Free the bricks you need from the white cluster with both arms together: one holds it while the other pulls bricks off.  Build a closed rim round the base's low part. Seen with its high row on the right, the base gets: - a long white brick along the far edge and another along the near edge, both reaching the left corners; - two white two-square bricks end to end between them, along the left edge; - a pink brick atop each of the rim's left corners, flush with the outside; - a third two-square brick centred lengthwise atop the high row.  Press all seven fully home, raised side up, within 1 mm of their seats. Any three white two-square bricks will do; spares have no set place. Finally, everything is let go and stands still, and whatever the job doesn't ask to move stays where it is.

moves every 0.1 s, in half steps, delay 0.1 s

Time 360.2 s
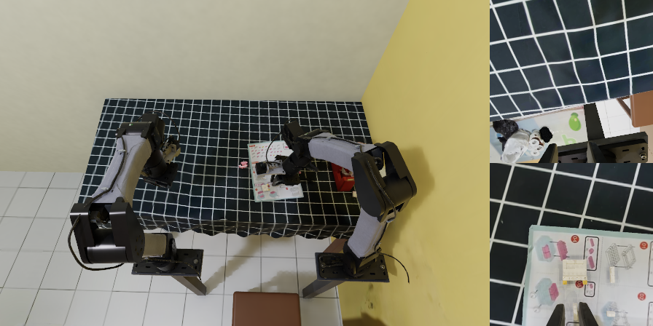C558 R522710356455589492481499598013 L437687343500600499596500472025

R518504507494494500500
R514504507494494500500
R510504505492494500500
R504504500492494500500
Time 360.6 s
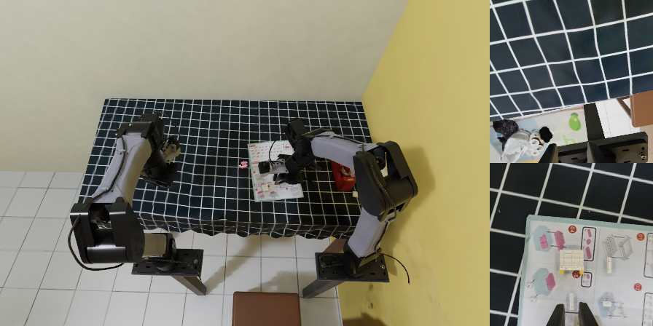C558 R524709357455589492479498598013 L437687343500600499596500472025

R504506498492496500500
R504508496490496499500
R504508496490496499500
R504508496490496499500
R504508496490498499500
R504508498490498499500
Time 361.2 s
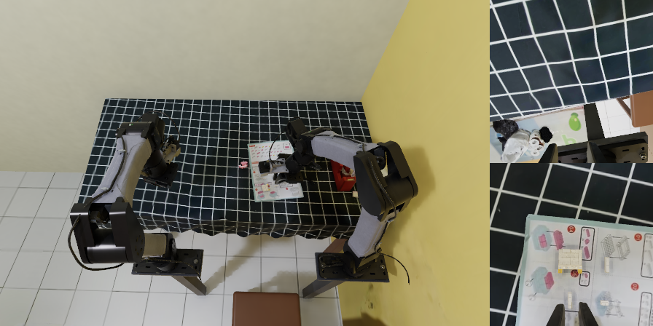C558 R524709357455589492478498598013 L437687343500600499596500472025

R502508498492498502500
R502506498492498502500
R502506498492498502500
R500506496492498502500
R500506496492498502500
R500504496494498502500
R498504496494498502500
R500504496492498502500
R500506496492498502500
R498504496492498502500
R498504498494498502500
R500504498494498502500
R500504498494498502500
R498504498494498502500
R498504498494498502500
R498504498494498502500
R500512496494498502500
R500518496494498502500
R502522498494498502500
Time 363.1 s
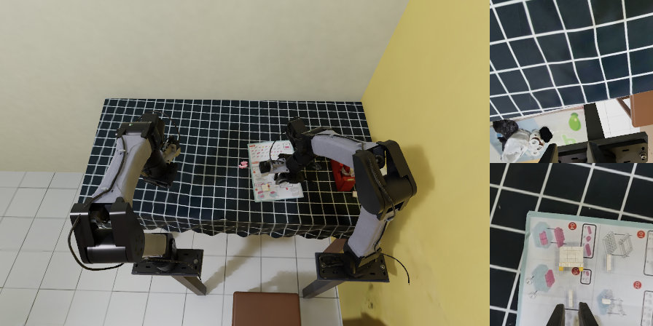C558 R525710357456589491478499598013 L437687343500600499596500472025

R502524498494498502500
R502524498
R502524498
R500522498
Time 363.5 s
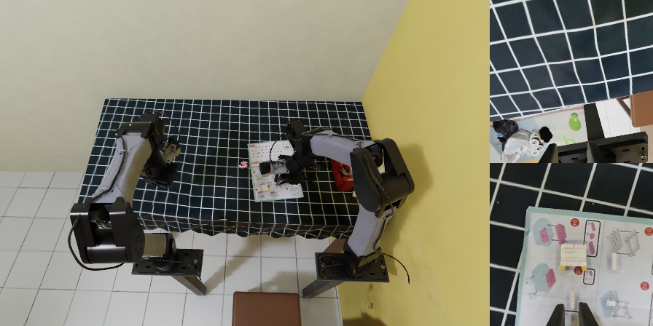C558 R525712357457589489478501598013 L437687343500600499596500472025

R500524498
R500524496
R500524494
R500522494
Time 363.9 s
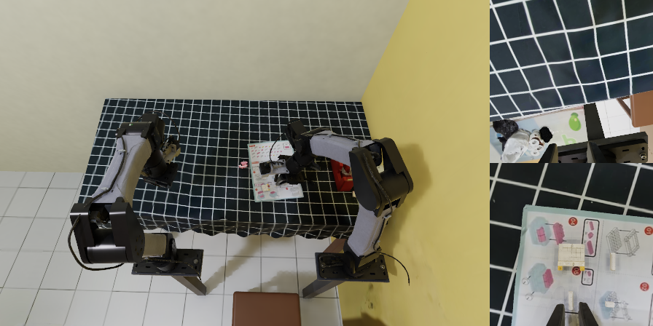C558 R525713358456589490478500598013 L437687343500600499596500472025

R500520492
R500520492
R502520492
R500520492
R502520492
R500518492
R502518492
R500518492
R500518492
R500518492
R500518492
R500518492
R500516492
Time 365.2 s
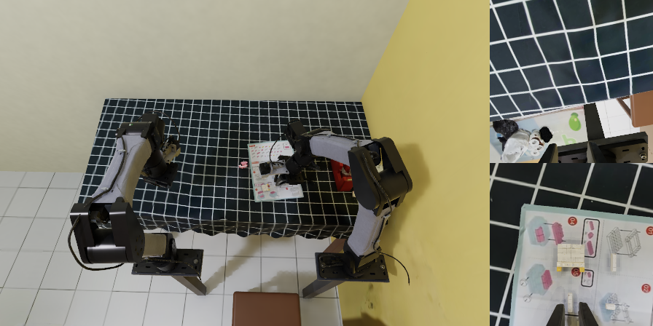C558 R525714358456589489478501597013 L437687343500600499596500472025

R500508496
hold
hold
hold
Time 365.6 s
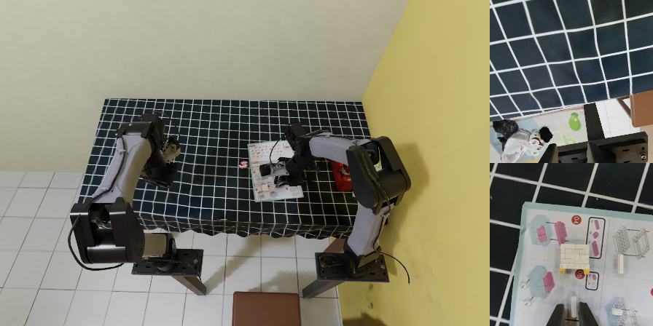C558 R525715357455589488477502597013 L437687343500600499596500472025

hold
R500502500
R500504500
R500506500
R500508498
R500508498
R500508498
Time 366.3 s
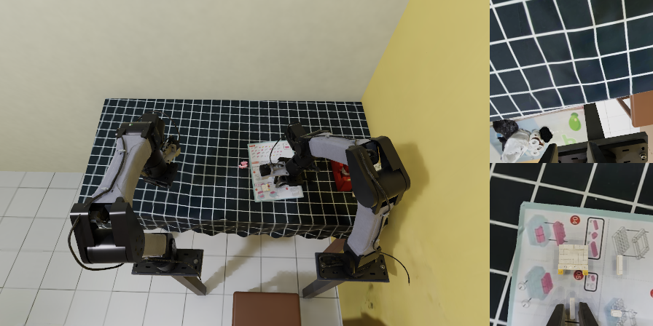C558 R525716357455589488477501597013 L437687343500600499596500472025

R500506500
R500506500
R500504500
hold
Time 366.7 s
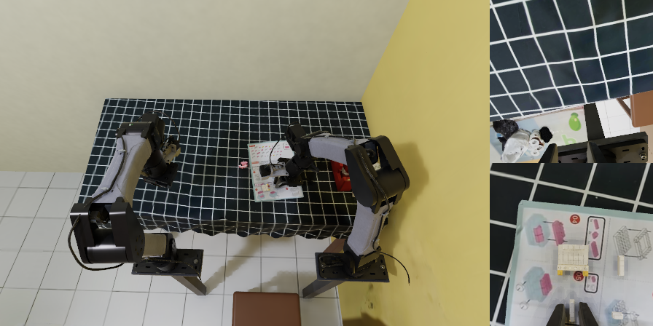C558 R525717357455589488477501597013 L437687343500600499596500472025

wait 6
R500502500
hold
hold
hold
hold
hold
R500454500
R500410500
R500418500
R500434502
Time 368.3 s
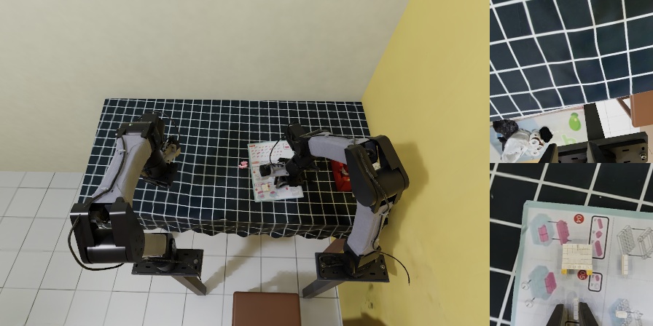C558 R525714357456589487477503597013 L437687343500600499596500472025

R502464494
R504484492
R504490492
R504494492
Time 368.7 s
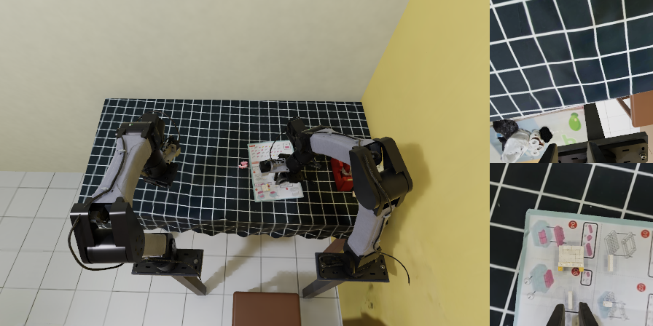C558 R525711358455589488477502597013 L437687343500600499596500472025

R504492494
R502488498
R500486502
R500486502
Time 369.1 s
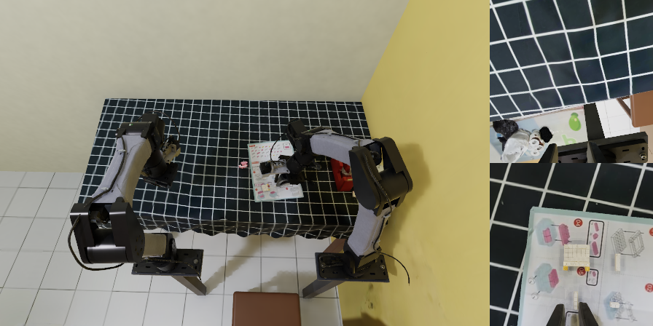C558 R525712357456589487477503597013 L437687343500600499596500472025

R500486502
R500486502
R500486502
R500486502
R500486502
R500486502
R500490500
R502494500
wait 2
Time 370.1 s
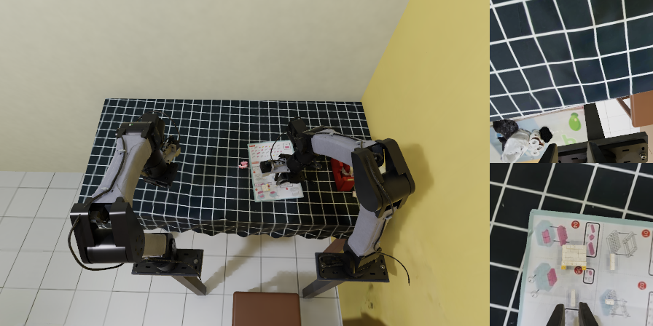C558 R525710357455589488477501597013 L437687343500600499596500472025

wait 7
R500506498
R500512498
R500518498
R500522498
R498524500
R498524504
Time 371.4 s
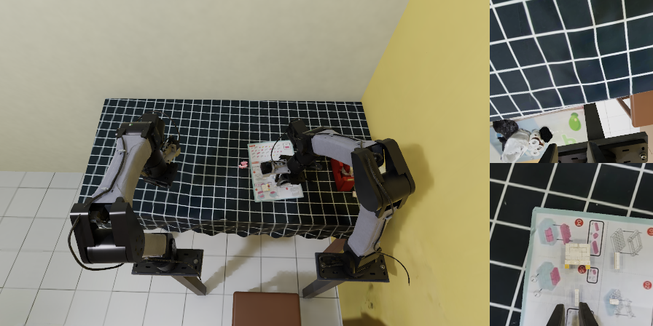C558 R526711356455589487477502597013 L437687343500600499596500472025

R496526508
R496526508
R495526510
R496526508
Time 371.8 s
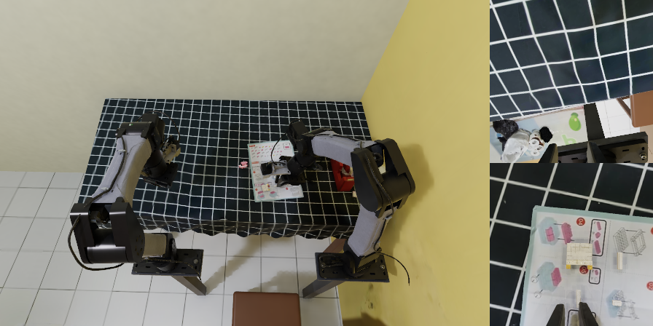C558 R526712356455589488477502597013 L437687343500600499596500472025

R496526508
R496526506
R496526506
R496524504
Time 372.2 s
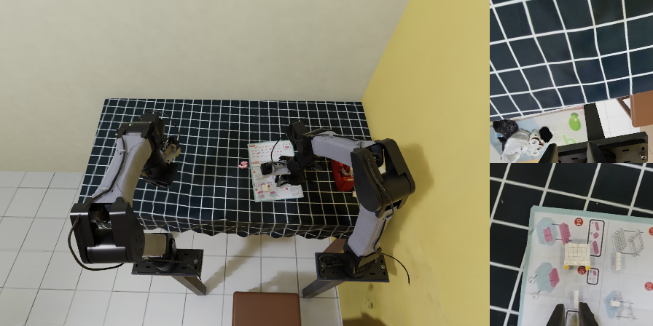C558 R526712356455589489477501597013 L437687343500600499596500472025

R498524504
R498524504
R498524504
R496524504
R496524504
R496524504
R498524504
R498524504
R498522504
R498518504
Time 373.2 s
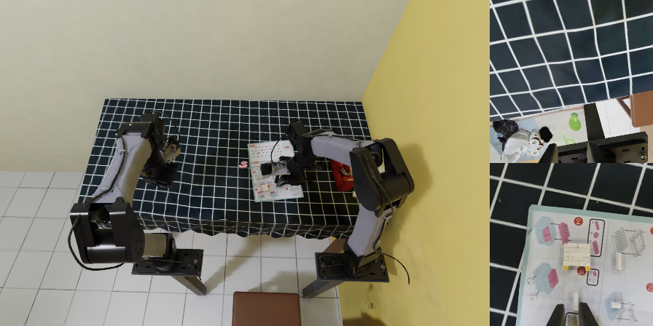C558 R526713357455589488477501597013 L437687343500600499596500472025

R498518504
R498518504
R498518502
R498516502
R498516502
R498516502
R498516502
R498516502
R498514502
R498510502
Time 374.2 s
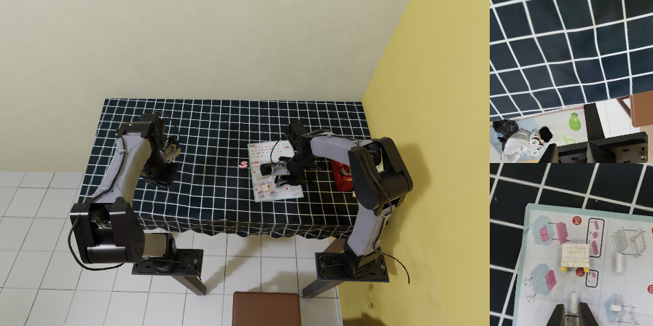C558 R526714357455589488477502597013 L437687343500600499596500472025

R498504502
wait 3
R498504500
R500506500
R500506500
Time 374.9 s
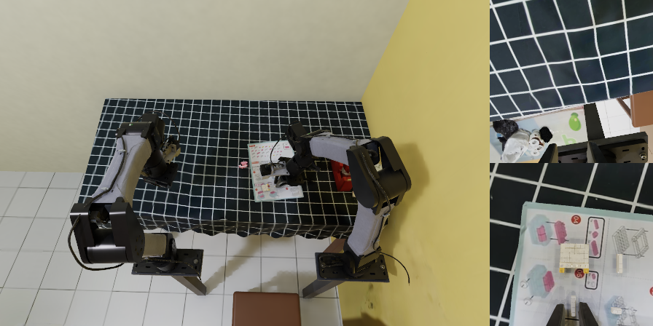C558 R525715357455589488477502597013 L437687343500600499596500472025

R500506500
R500506500
R500508500
R500508500
